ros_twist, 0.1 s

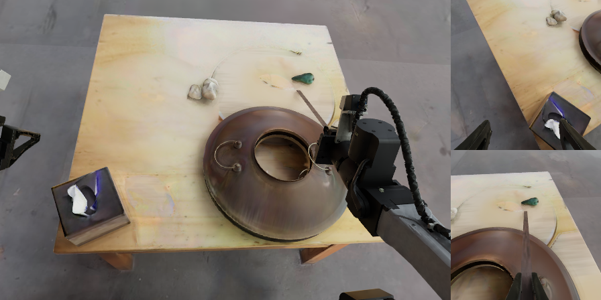R 368 -299 158, 88 -7 -47, -7 -100 0, 11. L 305 290 250, 62 -33 -71, -47 -88 0, 69. Camera 3 -1 704, 50 -10 -86, -5 -99 9

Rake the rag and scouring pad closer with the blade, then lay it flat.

right_twist: {linear: {x: -0.008, y: 0.003, z: 0.032}, angular: {x: 0.00, y: 0.00, z: 0.00}}
right_gripper: {position: 0.000}
left_twist: {linear: {x: 0.000, y: 0.000, z: 0.000}, angular: {x: 0.00, y: 0.00, z: 0.00}}
left_gripper: {position: 0.070}
